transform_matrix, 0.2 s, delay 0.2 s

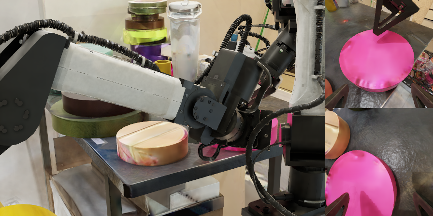R 263 -424 56, 20 60 -78, 64 -68 -36, 93. L 155 -315 46, 63 -64 -44, -72 -70 0, 94. Camera -459 160 350, 84 -44 -32, -48 -88 -3
right matrix: 0.742 0.639 0.201 0.263 0.424 -0.681 0.597 -0.424 0.518 -0.358 -0.777 0.056; gripper: 0.093
left matrix: 0.307 -0.717 0.626 0.155 -0.319 -0.698 -0.641 -0.315 0.896 -0.003 -0.443 0.046; gripper: 0.094

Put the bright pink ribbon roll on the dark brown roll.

right matrix: 0.760 0.625 0.179 0.258 0.389 -0.658 0.645 -0.419 0.521 -0.420 -0.742 0.047; gripper: 0.094
left matrix: 0.309 -0.685 0.660 0.155 -0.309 -0.729 -0.611 -0.315 0.899 -0.016 -0.437 0.022
